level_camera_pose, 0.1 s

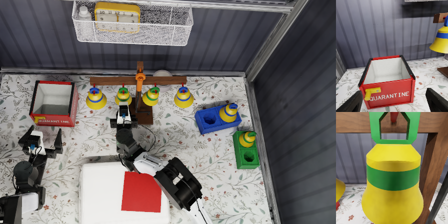R -47 1057 525, -7 -1 100, 100 0 7, 10. L -315 1047 396, 8 0 100, 99 7 -8, 92. Camera 1205, 11 90 43, 99 -12 0
R488764381493499600600500507010 L421762349508500600599507492092

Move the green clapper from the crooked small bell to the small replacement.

R487765381492500600600500508000
